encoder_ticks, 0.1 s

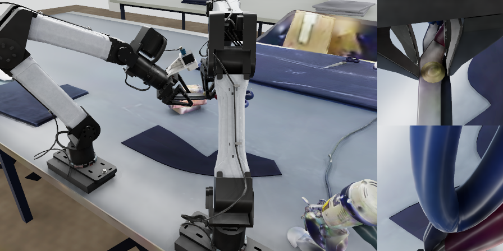R joints 35 128 129 -93 -11 78, 327 36 168, -13 15 -98, -69 -72 -2, 25. L joints -18 61 36 -17 20 23, 279 77 161, 56 -54 -62, -74 -66 -9, 60. Camera -377 -412 535, 70 52 -50, 59 -80 0
2442,3501,3519,993,1920,2936,25,1842,2737,2454,1858,2276,2311,60

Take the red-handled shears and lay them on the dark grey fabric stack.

2442,3501,3519,993,1920,2936,0,1840,2742,2453,1872,2259,2308,60
